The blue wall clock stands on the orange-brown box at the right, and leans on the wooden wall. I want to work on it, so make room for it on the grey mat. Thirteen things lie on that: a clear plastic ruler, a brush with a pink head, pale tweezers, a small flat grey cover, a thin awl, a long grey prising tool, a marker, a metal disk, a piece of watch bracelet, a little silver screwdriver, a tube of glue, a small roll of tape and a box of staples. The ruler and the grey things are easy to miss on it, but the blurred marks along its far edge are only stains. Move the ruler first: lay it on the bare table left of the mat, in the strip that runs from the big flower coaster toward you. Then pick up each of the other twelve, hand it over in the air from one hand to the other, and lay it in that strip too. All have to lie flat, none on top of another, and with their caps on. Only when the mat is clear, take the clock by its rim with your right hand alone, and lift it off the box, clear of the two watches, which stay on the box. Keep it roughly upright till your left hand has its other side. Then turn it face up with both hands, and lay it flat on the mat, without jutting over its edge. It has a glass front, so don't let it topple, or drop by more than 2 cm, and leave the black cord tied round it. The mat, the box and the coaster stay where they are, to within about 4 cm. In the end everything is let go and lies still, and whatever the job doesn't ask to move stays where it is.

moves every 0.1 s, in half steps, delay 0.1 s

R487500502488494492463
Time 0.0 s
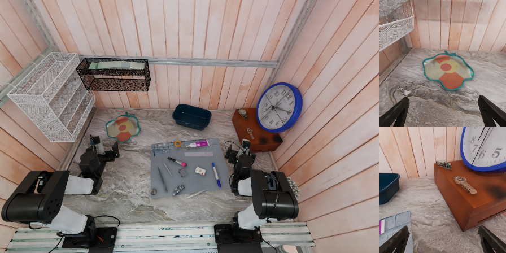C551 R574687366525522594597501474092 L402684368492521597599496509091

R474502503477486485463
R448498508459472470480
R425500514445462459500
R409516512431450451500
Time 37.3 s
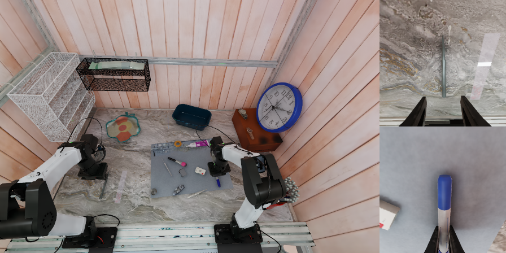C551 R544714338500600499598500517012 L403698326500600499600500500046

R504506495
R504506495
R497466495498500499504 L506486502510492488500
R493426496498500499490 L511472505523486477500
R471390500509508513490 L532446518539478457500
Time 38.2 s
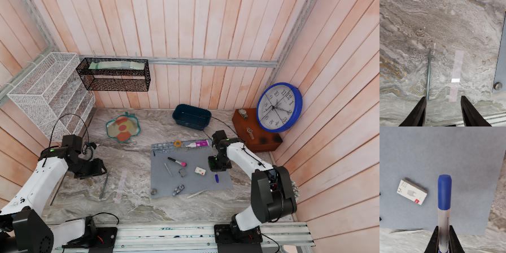C551 R535693339479597515598521507012 L412684331533589533591462513046

R367402514534524599490 L631432566543502400500
R354404523531514609504 L635426568540512397500
R348396531532504615500 L637422566538522396500
R341388538530492615500 L643420562534534404500
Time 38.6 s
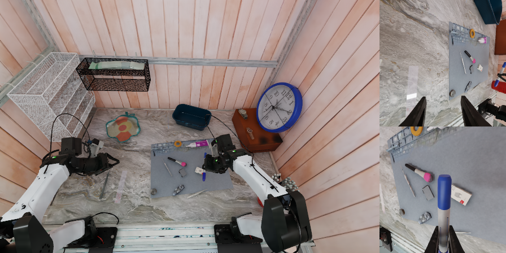C551 R520689338445580526582557500012 L427678339563563545568427507046

R340378537530482615490 L642424557530542411500
R338372537528472606490 L642424549526546422500
R341372532524466596504 L640424542526548430500
R349374526525458588500 L639428531525554441500
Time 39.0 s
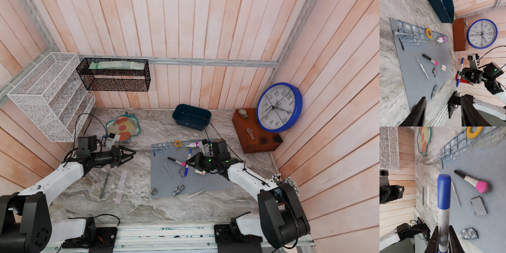C551 R498683342415546524549587505012 L448673348589531534535407493046

R362374517526454584500 L637432523524556446500
R389382510527454574490 L618442509523556455500
R412380504531454565490 L593438502527550462500
R444382499533466551504 L562438495529536473500
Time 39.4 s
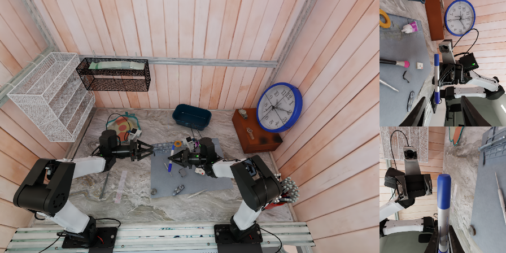C551 R480679346401515506515598510012 L468670353599508511509401487046

R469394493531476536500 L545448488526524482500
R482412489526484524500 L535462485522514490500
R486430492522490517490 L537478488516510494500
R487440494519492514490 L544490492514508496500
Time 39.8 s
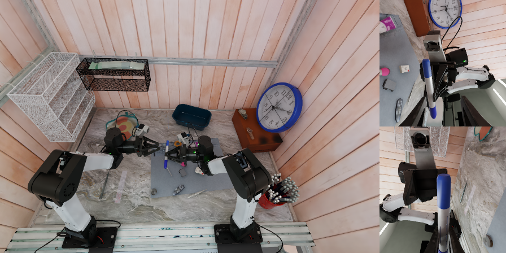C551 R478674345400506501507599516012 L472665352600502505503402481046

R489446495518494511504 L551494498511504497500
R491454495516496511500 L544498500509502496500
R495466496512498508500 L532496503509500496500
R499476498507498504490 L520498504509500496500
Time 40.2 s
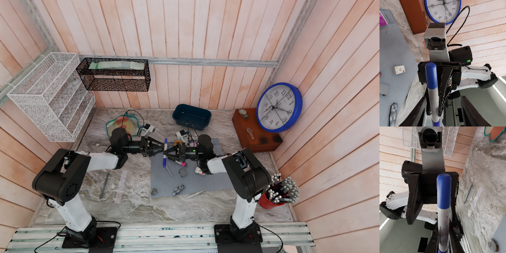C551 R476669345400502499502598521012 L478665351600502503503402481046

R500482500 L513496504511500497500
R500490500504500501504 L512496501511502497500
L511496499511502497500
R500506500 L511496497511504497500
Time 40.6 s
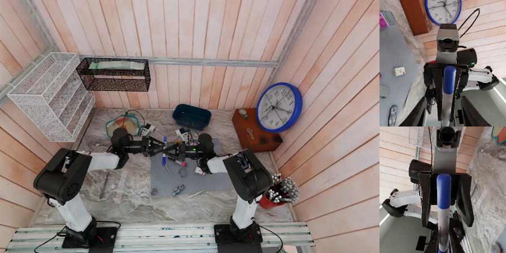C551 R476666345400501498500597524012 L479665351600502504503402480046

R499508502 L511496497509504498500
R500508500499502498490 L509496496509504498500
R500508500 L504496499509502498500
R500508500498502499504 L502498501507500498500
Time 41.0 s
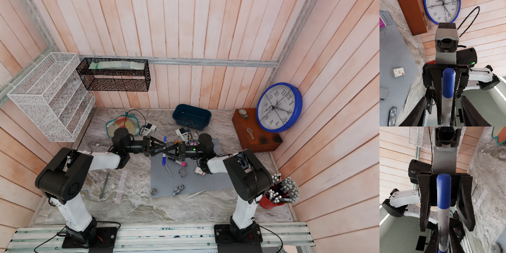C551 R476666345400501498500597524012 L480664351600501503502403477046

R500506500
R502506501
R502506501498500499490
R502506501
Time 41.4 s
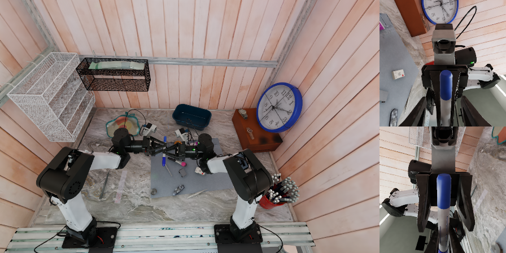C551 R476666345400501498500597524012 L480664351600501503501403476046

R502506501498500499504
R502506501 L499502498498500501461
R502506501 L499502498498500501461
R502504501 L499502498498500501481
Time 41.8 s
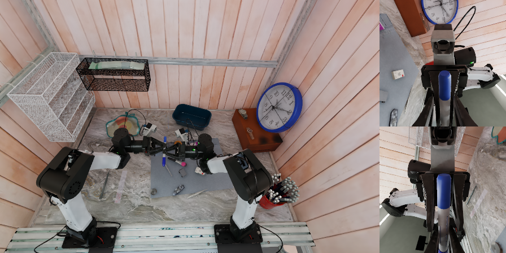C551 R476667345400501498500597524012 L480664351600500503501403475012

R500504500498500499490
R499504502
R499504502498500499504
hold
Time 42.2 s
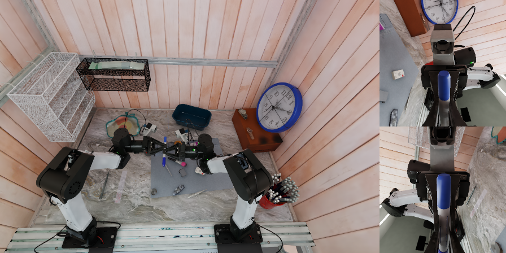C551 R476667345400501498500597524012 L480664351600501503501403475012

hold
R499502502500500500490
hold
R499500502500502500504
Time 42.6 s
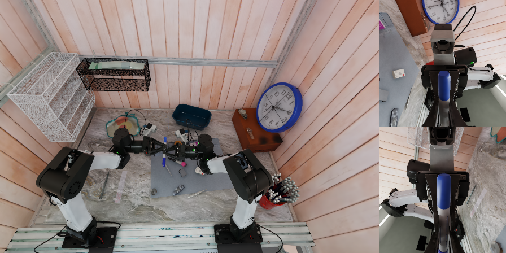C551 R476667345400501498501597523012 L480665351600501503502403476012

R499498502
hold
R500498500500500500490
hold
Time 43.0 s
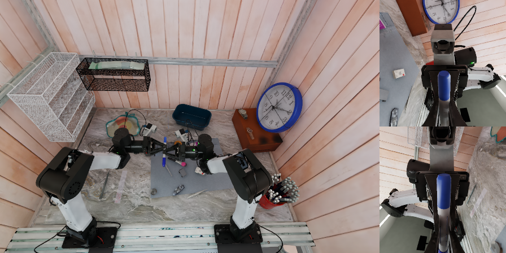C551 R476667345400501498501597523012 L480665351600501503502403477012

R500498500502500501504
R501498502
hold
R501498502502502501490
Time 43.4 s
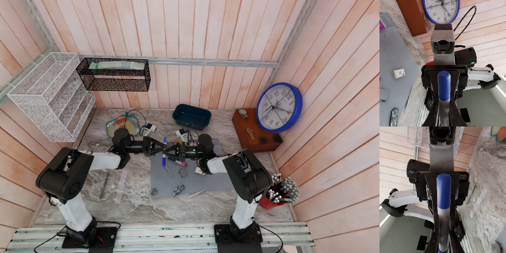C551 R476667344400501498500597523012 L480665351600501503502403477012

R500498500502500501540
R500498500502500501540
R501498502500500500531
R500500500500500500505
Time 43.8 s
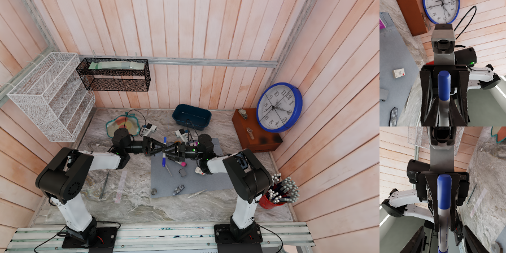C551 R476667344400501498500597523052 L480665351600501503502403477012

hold
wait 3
R508500500 L481498501
R515500500 L461498499
R530500498 L424502491
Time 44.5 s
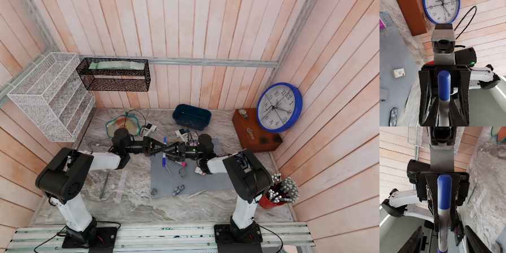C551 R476667345400501498500597523054 L479665351600502503502403478012

R543502494 L393504488
R556504487513502491500 L379510480504488507490
R559500477527502485500 L381514472504478516490
R555502466545502473500 L386522463504464530504
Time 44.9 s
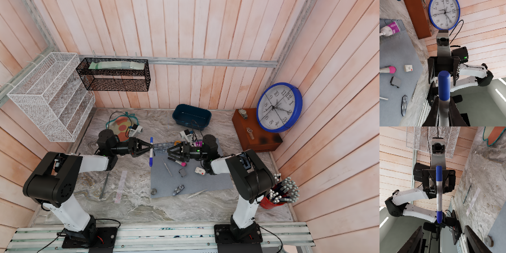C551 R484668345400504502505596526054 L459665350599504513507403477012

R553518461552500463500 L387538466499456541500
R546546455554496451500 L385568465490452551500
R543568452552494442500 L384592463479450559490
R537576450553486432500 L384602456469454570490
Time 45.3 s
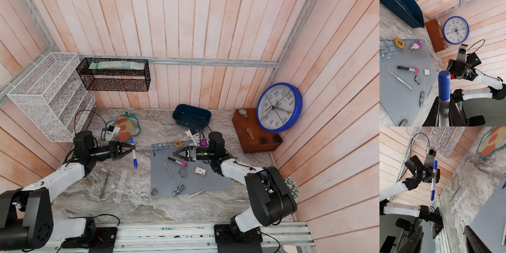C551 R491668341402520507521581555054 L440665347589522540533409476012

R533574449558480427500 L385598452467458580504
R528572446562468422500 L383590450463470593500
R524574436560460420500 L380586447459478601500
R522574438557450418500 L381592443448490604490
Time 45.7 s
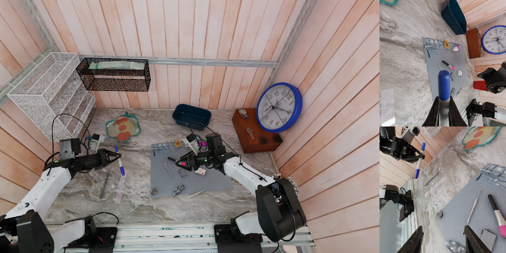C551 R494678334416554508536544583054 L421677342557564552575434500012

R525572443555444418500 L379598436439500605490
R524570451550436421500 L381606435428512600504
R523574455545432421500 L384610434419522595500
R526580460537428421500 L402614435422530577500
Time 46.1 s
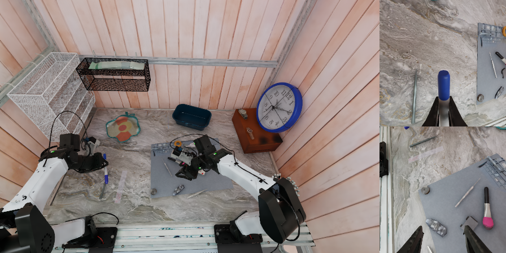C551 R494685329436576505520510598054 L406689337523592530595472512012

R528578460534424424500 L413614440429532561490
R528572466529420427500 L437600451449524540490
R529568471524416430500 L458584465469516522504
R530558475518414430500 L477562477484510512500
